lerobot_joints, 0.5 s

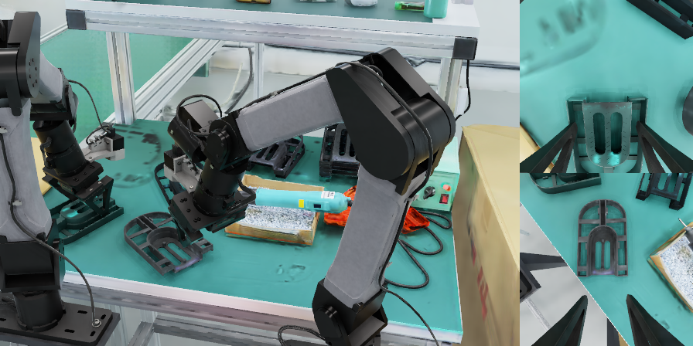R joints 59 78 47 -31 3 5, 169 37 84, 28 35 -89, 79 -61 0, 55. L joints 18 93 51 -37 12 44, 294 298 26, 23 -13 -97, -45 -89 1, 84. Camera -602 -235 664, 84 19 -50, 22 -98 0
{"right_j1.pos": 58.6, "right_j2.pos": 78.2, "right_j3.pos": 47.0, "right_j4.pos": -31.5, "right_j5.pos": 3.5, "right_j6.pos": 5.2, "right_grip.pos": 60, "left_j1.pos": 18.2, "left_j2.pos": 93.4, "left_j3.pos": 51.5, "left_j4.pos": -37.1, "left_j5.pos": 11.8, "left_j6.pos": 43.7, "left_grip.pos": 91}

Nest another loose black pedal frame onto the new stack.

{"right_j1.pos": 58.6, "right_j2.pos": 78.2, "right_j3.pos": 47.0, "right_j4.pos": -31.5, "right_j5.pos": 3.5, "right_j6.pos": 5.2, "right_grip.pos": 60, "left_j1.pos": 18.2, "left_j2.pos": 93.0, "left_j3.pos": 51.7, "left_j4.pos": -37.8, "left_j5.pos": 11.7, "left_j6.pos": 43.9, "left_grip.pos": 49}
